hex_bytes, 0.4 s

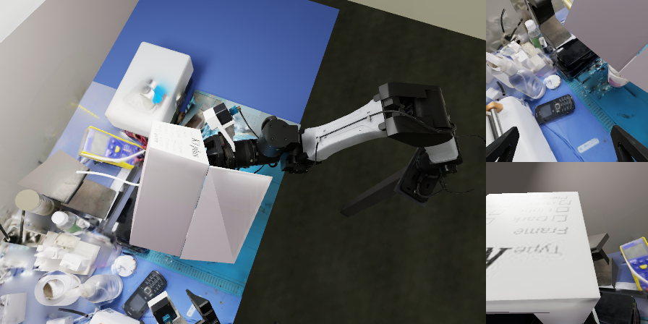R -115 647 205, -97 -17 -19, -26 58 77, 22. L -143 690 -79, -53 60 59, 82 20 54, 94. Camera 867, 0 95 30, 100 0 0

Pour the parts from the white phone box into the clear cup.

7E38117B18568747E3FFF80080080080080080000A
